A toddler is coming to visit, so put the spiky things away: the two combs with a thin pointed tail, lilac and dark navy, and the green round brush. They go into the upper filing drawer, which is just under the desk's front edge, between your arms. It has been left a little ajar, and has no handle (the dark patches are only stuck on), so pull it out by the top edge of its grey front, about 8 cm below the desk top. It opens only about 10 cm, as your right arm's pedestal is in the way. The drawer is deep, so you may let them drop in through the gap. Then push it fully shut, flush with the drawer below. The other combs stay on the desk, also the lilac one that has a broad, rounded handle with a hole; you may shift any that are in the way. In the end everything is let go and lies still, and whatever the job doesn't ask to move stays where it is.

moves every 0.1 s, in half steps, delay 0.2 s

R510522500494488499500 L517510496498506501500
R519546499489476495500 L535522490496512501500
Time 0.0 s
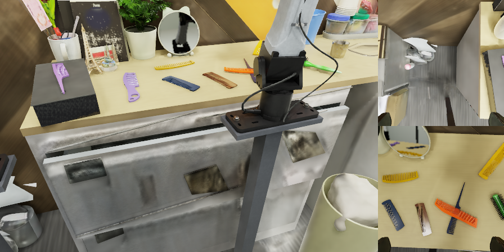C535 R536499438485587547595500531093 L366500381484587546595502531092

R537588499480452491488 L575542480491526502494
R546616499474430487488 L604552472490536506494
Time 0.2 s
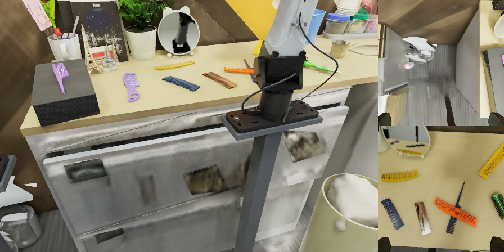C535 R537502437485589543594499533093 L369503381486589544596501528092

R551636500472414481487 L624562467489542510493
R551640500476402480492 L626566466489542512500
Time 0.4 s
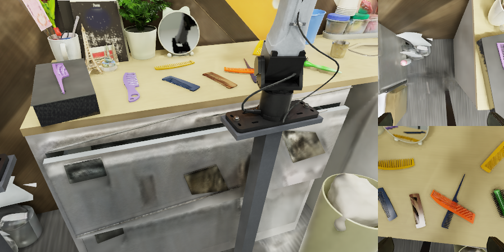C535 R542512437484593533590500544081 L378508379491591541599502517087

R555640501482398475488 L622572465488538514494
R562640501484396473491 L619574468488536514495
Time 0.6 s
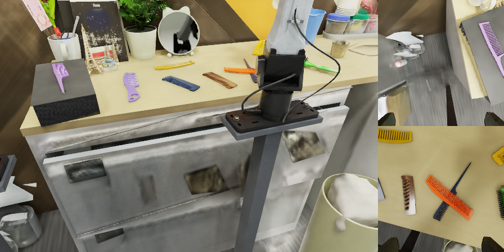C535 R547525436483597519579502562074 L391514375496592538600505499083

R569640497486398466488 L617574469490534514493
R576642494485400461492 L616574471492532515495
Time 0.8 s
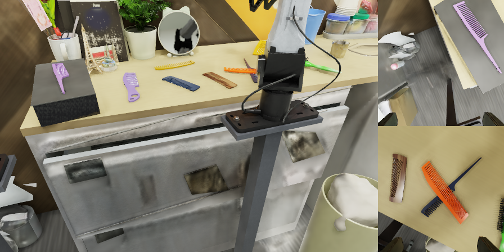C535 R551537437484598510561502579066 L403521372499594534598508483079

R562620491489422468495 L616574471494530515494
R546598489491446477500 L618578472494530517500
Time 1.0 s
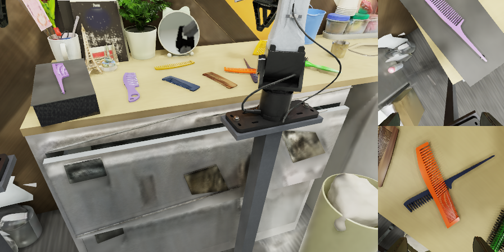C535 R555550437491600504541500591058 L414528369500595531594510467074

R529552491495468486500 L620580472495530519494
R518522494496482493500 L622580473495532519495
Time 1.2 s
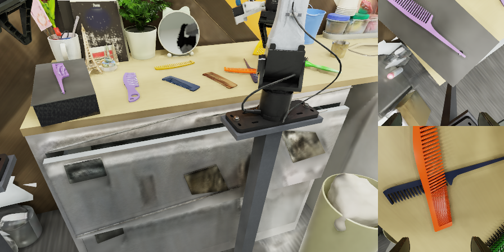C535 R559559437497600501525500597057 L426534366500596528588513454071

R513506499499492496500 L620584474497536520493
R510504502 L617588476499540520495
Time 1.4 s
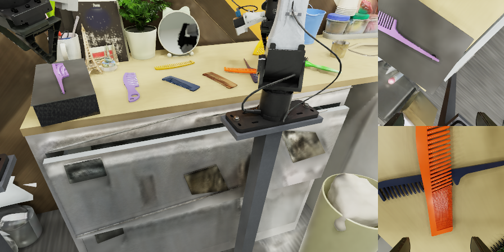C535 R560562436499600499519501598057 L437541363498597525581516443067

R510504502 L597598485499540520494
R508504500 L580602495501542519500
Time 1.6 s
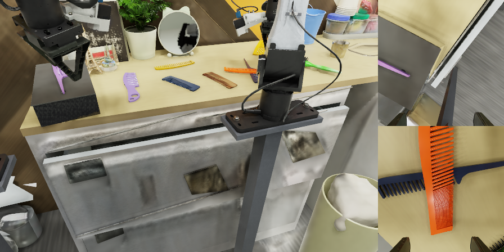C535 R560562436500600499518501598057 L448549360496597524572519433062

R506504500 L551606509501542519495
R504502499 L534610513503544521500
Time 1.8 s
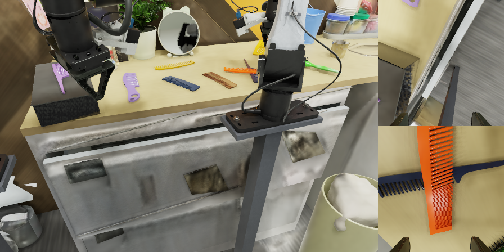C535 R560562436500600499518501598057 L457558360495597524564521426058

L518612517502546523495
L512614519502548523500
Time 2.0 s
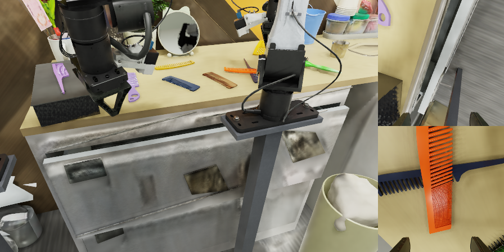C535 R561562436500600499518501598057 L461567361494597524555523420056

L506600518503544521500
L502586515503538519500
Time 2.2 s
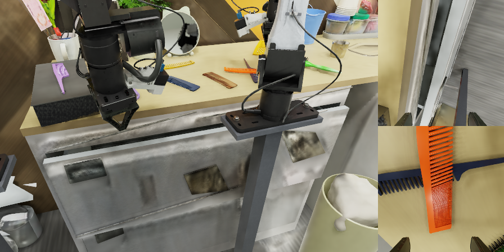C535 R561562436501600499518501598057 L463577363493597525545525414052

L497550512503526513500
L494524507504516509500
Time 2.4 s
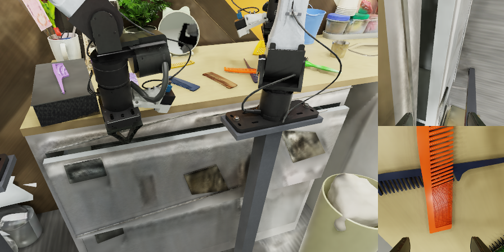C535 R561562436501600499518501598057 L464585363492596526535527410052

L497506505503508505500
L499504506503504503500
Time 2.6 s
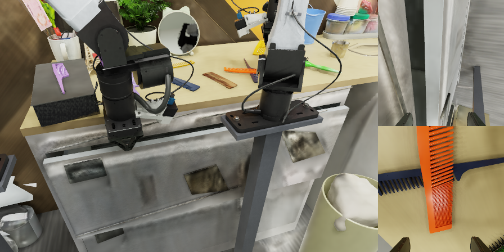C535 R561562436501600499518501598057 L464587364491596526529528409052

L499504506
L499504506
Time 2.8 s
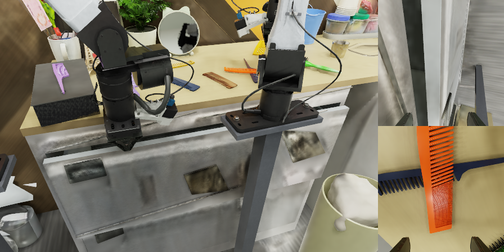C535 R561562436501600499518501598057 L464587364491596526529528408052

L499504504
L500504502
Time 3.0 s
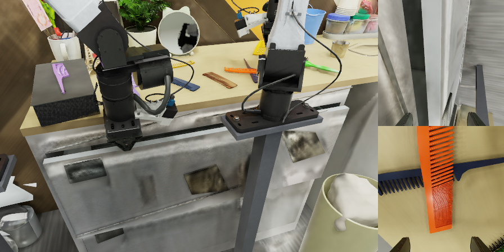C535 R561562436501600499518501598057 L464587364491596527528529408052

hold
hold
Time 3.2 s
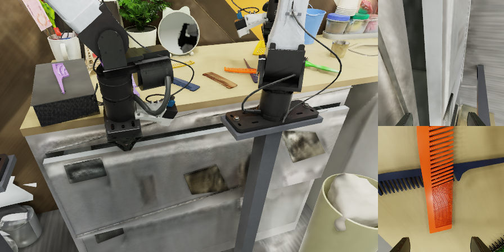C535 R561562436501600499518501598057 L464588364490596528528529408052

hold
hold
